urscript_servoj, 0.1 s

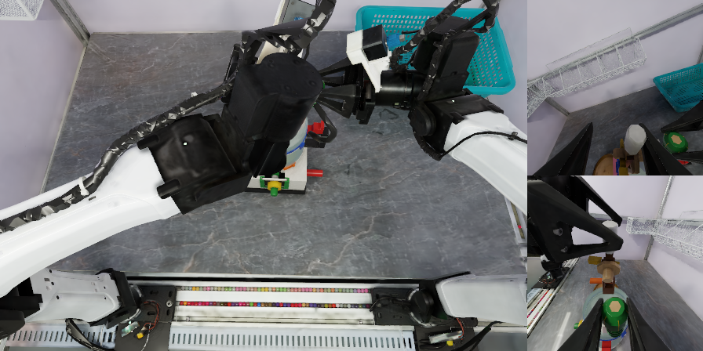R joints 13 87 59 10 -71 -21, 333 -70 281, 11 99 -8, 99 -10 7, 29. L joints -61 88 84 -16 -57 3, 330 6 358, 98 -4 -20, -11 -93 -34, 60. Camera 5 -2 693, 38 3 -92, 1 -100 -3
servoj([0.2228, 1.5120, 1.0382, 0.1735, -1.2413, -0.3613]) # right
rq_move(178) # right
servoj([-1.0577, 1.5410, 1.4708, -0.2820, -0.9956, 0.0506]) # left
rq_move(93) # left

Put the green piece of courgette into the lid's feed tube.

servoj([0.2495, 1.4994, 1.0039, 0.1896, -1.2061, -0.3294]) # right
rq_move(207) # right
rq_move(94) # left
